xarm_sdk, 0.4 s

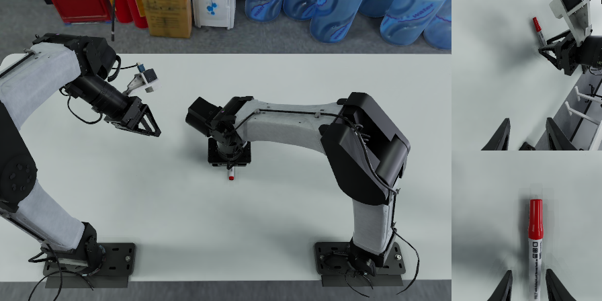R 246 -11 20, 14 0 -99, -1 -100 0, 38. L 265 173 139, -18 -61 -77, -44 -65 62, 41. Camera -80 5 715, 46 -1 -89, -1 -100 1
right.set_servo_cartesian([245.6, -10.9, 19.6, 179.8, -7.9, -0.4])
right.set_gripper_position(341)
left.set_servo_cartesian([265.4, 172.8, 139.1, 141.4, -8.6, -27.5])
left.set_gripper_position(368)

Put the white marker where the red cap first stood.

right.set_servo_cartesian([245.5, -16.2, 16.5, 179.3, -7.4, -0.4])
right.set_gripper_position(334)
left.set_servo_cartesian([265.4, 172.8, 138.8, 141.4, -8.6, -27.5])
left.set_gripper_position(359)
